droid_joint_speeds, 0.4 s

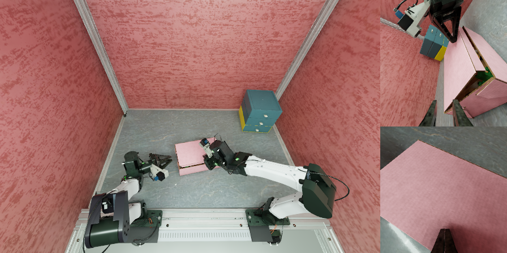R joints 51 83 52 -15 6 7, 265 -9 135, 52 46 -72, 67 -74 0, 0. L joints 8 66 10 37 71 83, 242 178 154, 43 -90 -11, -43 -9 -90, 22. Camera -130 85 869, 64 -2 -77, -1 -100 2

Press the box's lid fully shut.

[0.00, 0.00, -0.03, 0.03, 0.00, 0.00, 1.00, 0.00, 0.00, 0.00, 0.00, 0.00, 0.00, 0.76]
